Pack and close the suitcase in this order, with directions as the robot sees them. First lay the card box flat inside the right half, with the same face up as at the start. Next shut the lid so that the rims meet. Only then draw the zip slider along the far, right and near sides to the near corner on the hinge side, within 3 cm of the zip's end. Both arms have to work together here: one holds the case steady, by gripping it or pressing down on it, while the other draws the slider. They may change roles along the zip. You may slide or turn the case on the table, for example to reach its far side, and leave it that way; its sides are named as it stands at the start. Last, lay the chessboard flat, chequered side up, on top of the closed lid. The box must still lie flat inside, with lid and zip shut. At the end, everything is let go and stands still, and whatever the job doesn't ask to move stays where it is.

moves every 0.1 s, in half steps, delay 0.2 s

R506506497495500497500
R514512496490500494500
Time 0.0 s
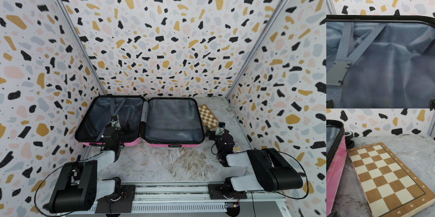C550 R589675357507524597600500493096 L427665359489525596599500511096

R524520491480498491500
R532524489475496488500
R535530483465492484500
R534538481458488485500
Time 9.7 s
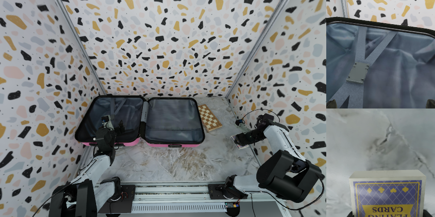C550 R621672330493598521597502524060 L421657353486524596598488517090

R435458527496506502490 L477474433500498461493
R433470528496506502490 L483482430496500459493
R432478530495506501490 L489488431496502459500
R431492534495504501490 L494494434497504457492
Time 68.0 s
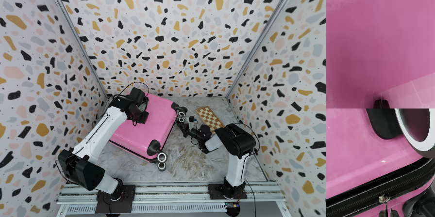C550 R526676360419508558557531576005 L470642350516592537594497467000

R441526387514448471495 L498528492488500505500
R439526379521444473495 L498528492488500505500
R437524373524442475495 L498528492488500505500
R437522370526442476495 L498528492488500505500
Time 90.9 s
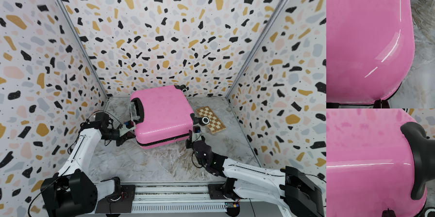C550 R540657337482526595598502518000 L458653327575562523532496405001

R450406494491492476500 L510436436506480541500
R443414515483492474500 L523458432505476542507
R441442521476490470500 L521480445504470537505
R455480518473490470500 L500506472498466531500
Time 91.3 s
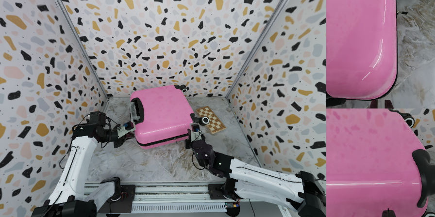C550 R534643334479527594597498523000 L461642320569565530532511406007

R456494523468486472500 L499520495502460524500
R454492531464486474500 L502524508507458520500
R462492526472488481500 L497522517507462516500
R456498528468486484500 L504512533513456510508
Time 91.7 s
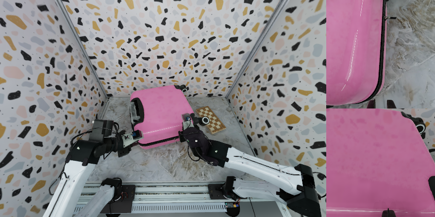C550 R526635339478539589595489528000 L470638310563569536532519407011

R457508530462484482500 L514506548519450504508
R449504547458484485500 L540508551521450496508
R450508545457482486500 L544506563520442489500
R467518525463484488500 L526494571519440488500
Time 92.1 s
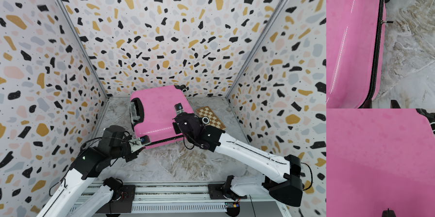C550 R519631346477553582593488534000 L478641307560568541536523409019

R474524517465482489500 L531490574518438485500
R475526515464482490500 L538492573517436482500
R474522522466482492500 L545500566517440482500
R474522522467480493500 L547506562516438481507
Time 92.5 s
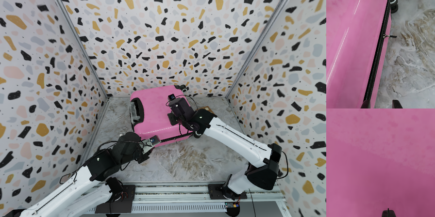C550 R513631353475566570591490541000 L489643309559563550548523415022

R475528515467478493500 L547504562519436479507
R477526512469476494500 L546502559520436477500
R478524510471476495500 L546506552522436478500
R481524505473474496500 L544512551522434478500
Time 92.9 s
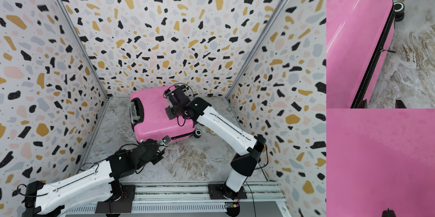C550 R510632359472576559587495549000 L502649311554561558560520423028

R483522502475474495500 L540514547524436479500
R486520496479476497500 L535520543526436478505
R486520492483478497500 L532518540531436479505
R488520488486480496500 L530518536532438477500
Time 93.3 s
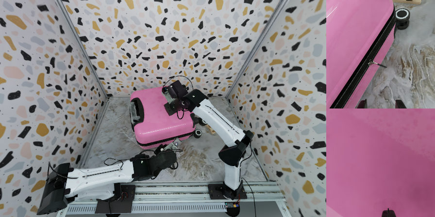C550 R508633363467581549582499557000 L514656312546557568573519434029

R489516491489486498500 L525522533535440479500
R491514495492490498500 L521514531538442478500
R493514496494494499500 L517508531538446478500
R494512499494496499500 L505492531534454481500
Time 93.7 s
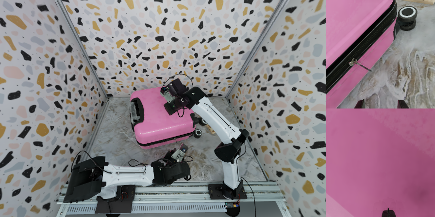C550 R507633362464583542577501563000 L523668311536551578583521449032

R494512499 L494488534533458482500
R496510500 L490488536531462486500
R498508499 L490494533531464490500
L489496531529468494500
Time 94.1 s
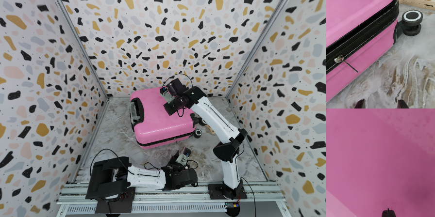C550 R506634362464584540576502565000 L527674311529542586590519460032

L486490529526470495500
L484482532524474495500
L482478536521476496500
L481480537520476498500
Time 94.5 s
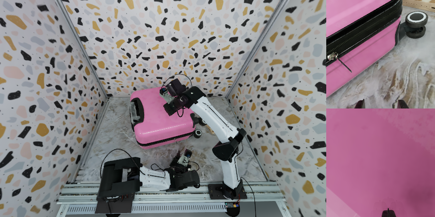C550 R506635362464585539576503565000 L529677312525538589592519466032

L480484539521478500500
L476488541520478502500
L473486538520478505500
L469486533518478506500
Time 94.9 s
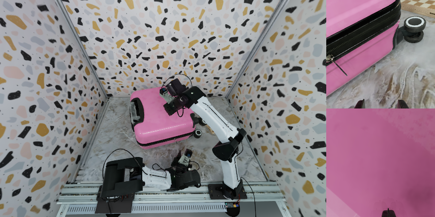C550 R506635362464585539576503565000 L531677313526536590593516467032

L468488527517478507500
L468490527516478509500
L468488527516478509500
L468488527516478509500
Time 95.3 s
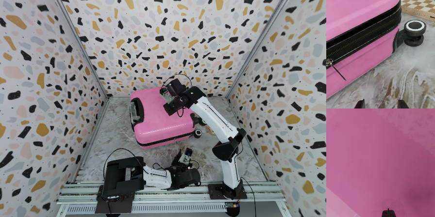C550 R506635362464585539576503565000 L532677314526535590593514467032

L467488525516480509500
L473486519515484506500
L480486511513488505500
L484488507510490503500
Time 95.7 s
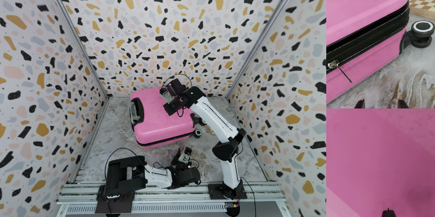C550 R506635362464585539576503565000 L530677317521533592594517472032

L491492504506494501500
L495496501
hold
hold
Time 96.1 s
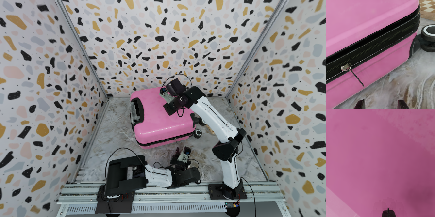C550 R506635362464585539576503565000 L528675318517529594595521477032

hold
hold
R500510500 L495504509498500499500
R500520500 L489506519497498498500
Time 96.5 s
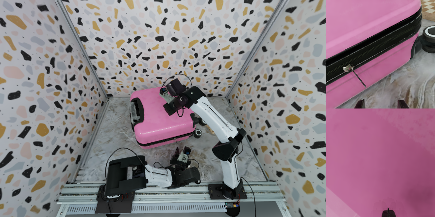C550 R506635362464585539576503565000 L527675318516528595595521478032

R500528500 L484508528
R502514497 L480512530494498499500
R501492498508502507500 L483514525491500499500
R502488497509502508500 L489512523492500498500
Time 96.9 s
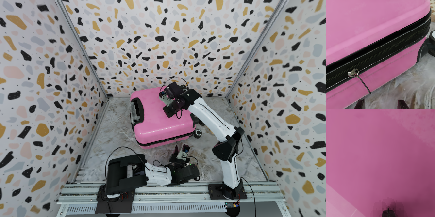C550 R506642362467587536576502565000 L525675321513528595596520481032

R502494497508502507500 L490510522492500498500
R502500497506500506500 L490510522493500496500
R502508497 L495508513492502498500
R503514495 L500508504494504499500
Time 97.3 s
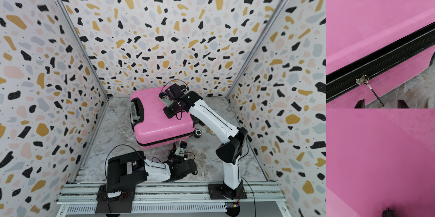C550 R506643362464585538576502565000 L523676326510530595597519484032

R506522494 L499506497
R507528492 L495504497498502503500
R508528491496502495500 L495504497
R508528491494502494500 L490502497500500504500
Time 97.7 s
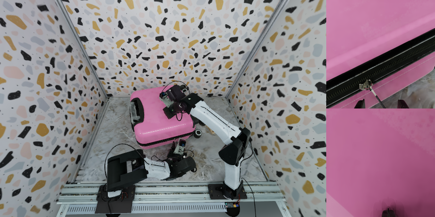C550 R505643363462583541576503565000 L522677328510531595597518484032

R510528487492502493500 L485502498501498505500
R510528487492500493500 L480500498503496506495
R510528487492500493500 L478500499502494508495
R510528487492500493500 L480498498503496506492
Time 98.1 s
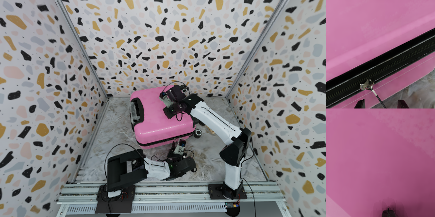C550 R505643363461582542576503565000 L522677328509530595597519485032

R510528487491500492500 L482498499501496505495
R510528487491500492500 L487500499501498505492
R510528487491500492500 L489500498500498504494
R510528487491500492500 L490500497
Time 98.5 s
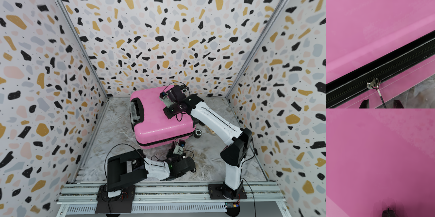C550 R505643364461581543576503565000 L520676328506529596597522487023

R509526489492500493500 L490500497
R508524491491500492500 L492500498
R508524491491500492500 L494498499
R508524491491500492500 L497496498
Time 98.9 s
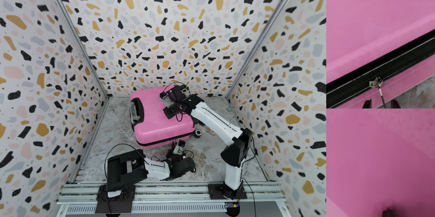C550 R505643364460581543576503565000 L519677328505529596596524487018

R508524491491500492500 L498494499
R508524491491500492500 L500492500
R508524491491500492500 L502492501
R508524491492500493500 L502496501
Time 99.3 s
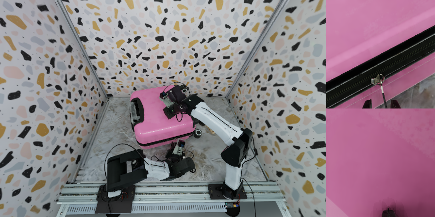C550 R505643364460581543576503565000 L519677328505530595596525487018

R508524491492500493500 L502498501501500498492
R508524491492500493500 L502500501501500498492
R508524491492500493500 L502500501501500498495
R508524491492500493500
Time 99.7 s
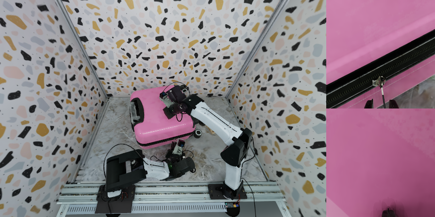C550 R505643364460581543576503565000 L519676328505529595596524487013

R508524491492500493500
R508524491492500493500
R508524491492500493500
R508524491492500493500
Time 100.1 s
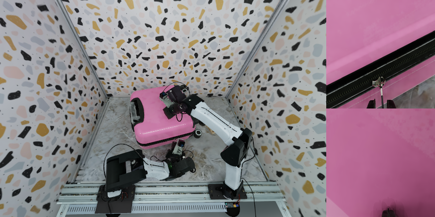C550 R505643364460581543576503565000 L519676328505529596596523488011

R508524491492500493500
R506524490492500493500
R506524490492500493500
R508524491492500493500 L498502499499500502489
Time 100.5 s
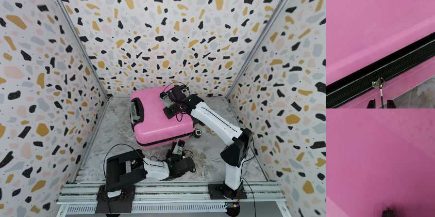C550 R505643364460581543576503565000 L519676328505529596597523488011

R508524491492500493500 L498502499499500502489
R506524490492500493500 L498502499499500502495
R506524490492500493500 L498502499499500502495
R506524490492500493500 L500502500499500502495
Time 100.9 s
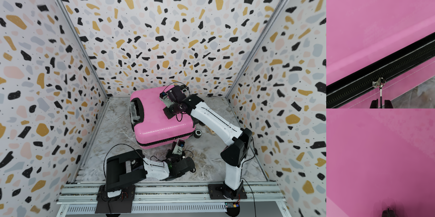C550 R505643364460581543576503565000 L519676328505529596597523488006

R508524491492500493500
R506524490492500493500
R506524490492500493500
R508524491492500493500
R508524491492500493500
R506524490492500493500
R506524490492500493500
R506524490492500493500
R508524491492500493500
R506524490492500493500
R506524490492500493500
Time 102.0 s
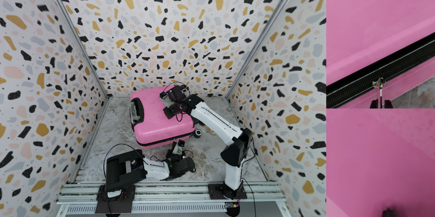C550 R505643364460581543576503565000 L519676328505529596597523488006

R508524491492500493500
R506524490492500493500
R506524490492500493500
R506524490492500493500
R508524491492500493500 L492504498499502502495
R506524490492500493500 L485504498498504503495
R506524490492500493500 L470508496494508506495
R508524491492500493500 L456512493492510507495
R508524491492500493500 L442516492488512509495
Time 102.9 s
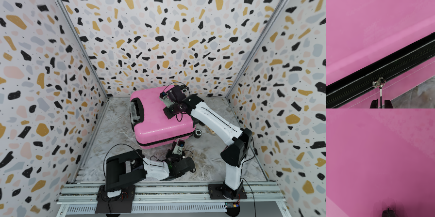C550 R505643364460581543576503565000 L518676328506529596597523487006

R506524490492500493500 L432520493485514514495
R506524490492500493500 L426520492481518517495
R506524490492500493500 L423522490479522520495
R506524490492500493500 L417524488476524521495
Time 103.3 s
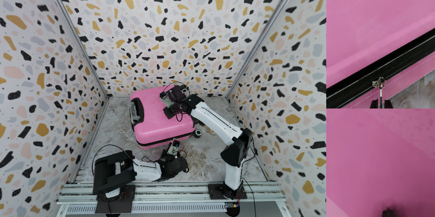C550 R505643364460581543576503565000 L512676326513534593595521479006

R506524490492500493500 L410526487472526523495
R508524491492500493500 L408528483473526526495
R508524491492500493500 L406530482472524528495
R506524490492500493500 L404532481474522529495
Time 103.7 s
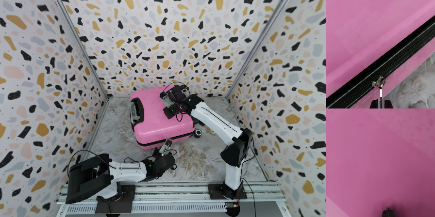C550 R505643364460581543576503565000 L502676324525545586590521463006

R506524490492500493500 L404532479476522530495
R506524490492500493500 L399534476481520528495
R508524491492500493500 L398536473485520526495
R506524490492500493500 L401536475487522522495
